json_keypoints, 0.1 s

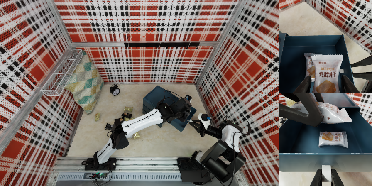R 212 -301 187, 62 69 -37, 75 -66 0, 13. L 253 -231 252, 43 -62 -66, -74 -66 13, 47. Camera -120 49 895, 64 0 -77, 0 -100 0
{"right": {"points": [137.6, -384.4, 231.7, 199.1, -289.9, 187.3, 224.0, -312.1, 187.2]}, "left": {"points": [201.2, -157.6, 331.2, 227.7, -253.6, 256.3, 277.7, -209.1, 247.4]}}

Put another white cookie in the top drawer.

{"right": {"points": [137.6, -384.4, 231.6, 204.2, -294.4, 187.3, 219.1, -307.7, 187.2]}, "left": {"points": [219.3, -179.2, 298.6, 240.5, -277.0, 224.8, 291.2, -236.6, 215.0]}}
